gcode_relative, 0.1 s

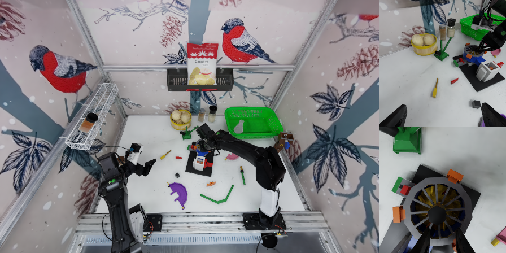R 382 -36 107, 44 7 -89, 22 -98 3, 32. L 250 277 228, 76 -53 -38, -57 -82 0, 88. Camera -127 74 901, 65 -1 -76, -1 -100 1

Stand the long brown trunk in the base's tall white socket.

T1 G91 G1 X0.0 Y0.0 Z0.0 A-0.1 B0.0 C0.1 S31.3
T2 G91 G1 X0.0 Y0.0 Z0.0 A0.0 B0.0 C0.0 S88.1
